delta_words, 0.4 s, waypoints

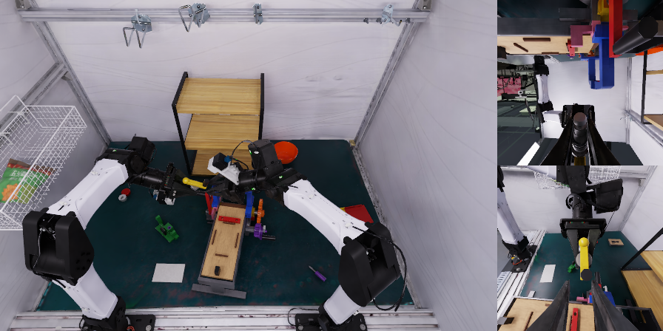R -103 601 441, -93 36 8, 7 -3 100, 31. L -164 628 453, 92 38 -6, 8 -5 100, 20. Camera 873, 0 75 66, 100 0 0

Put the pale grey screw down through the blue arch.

R left 15 up 1 away 7 tipaway 1 close 1 L down 1 tipaway 0 close 20
